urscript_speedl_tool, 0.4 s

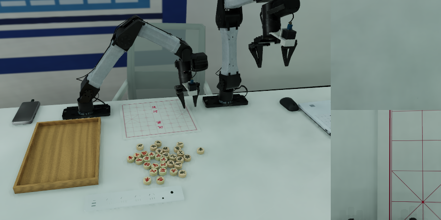R 105 667 1133, 15 88 -45, -98 7 -19, 46. L 360 396 946, 7 88 -46, -98 -1 -17, 95. Camera 701, 0 52 85, 100 0 0

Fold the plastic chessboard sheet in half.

speedl(in_tool([0.008, -0.010, 0.013, 0.00, 0.00, 0.00]), a=5) # right
rq_move(133) # right
speedl(in_tool([0.000, 0.000, 0.000, 0.00, 0.00, 0.00]), a=5) # left
rq_move(0) # left
